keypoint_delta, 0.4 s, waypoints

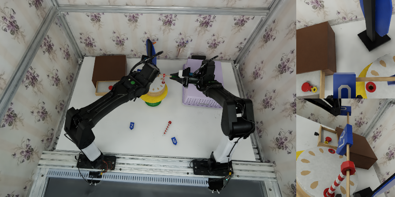R 124 726 557, -96 13 23, 15 -45 88, 11. L -53 688 539, -12 57 82, 96 26 -4, 21. Camera 950, -1 86 50, 100 1 0

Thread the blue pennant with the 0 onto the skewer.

R500500500502495510498505491 L533512498492498500505502499
